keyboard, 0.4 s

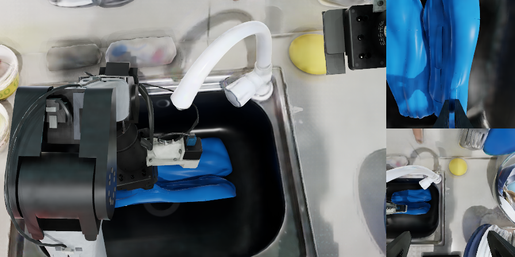R 208 511 369, -3 88 48, 100 -1 8, 92. L -80 862 328, 22 96 -16, 11 -18 -98, 8. Camera 971, 0 89 45, 100 0 0

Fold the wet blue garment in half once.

L> d2 f1 s2 x8
